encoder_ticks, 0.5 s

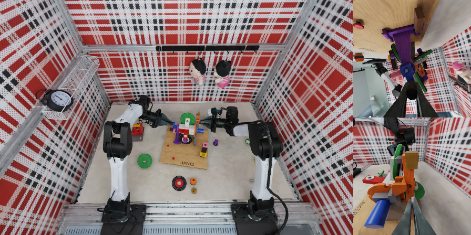R joints 6 124 70 31 -72 -22, 456 -94 139, 18 97 -13, 98 -19 -1, 6. L joints -7 126 106 -58 60 -85, 434 98 159, -3 -87 -49, 95 -17 25, 17. Camera -126 56 880, 64 0 -77, -1 -100 0
2116,3455,2842,2400,1232,1801,6,1963,3486,3252,1383,2733,1078,17

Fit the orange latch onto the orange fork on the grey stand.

2118,3446,2831,2402,1232,1801,0,1963,3479,3243,1402,2728,1063,0
